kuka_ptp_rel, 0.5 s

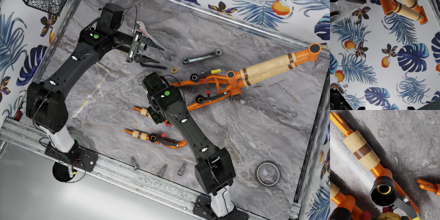R joints 52 118 105 -72 0 -2, 259 24 109, 4 7 -100, 81 -59 -1, 24. L joints -7 103 87 -28 76 -106, 396 94 281, 6 -98 -18, 86 -4 50, 39. Camera 15 -73 1181, 23 8 -97, 35 -94 0

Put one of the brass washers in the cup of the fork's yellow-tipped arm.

R: PTP_REL {A1 0.52, A2 3.65, A3 1.57, A4 -0.23, A5 -0.17, A6 0.15}
R: GRIP(19.5)
L: PTP_REL {A1 0.07, A2 0.03, A3 0.13, A4 -0.28, A5 0.05, A6 0.19}
L: GRIP(39.7)
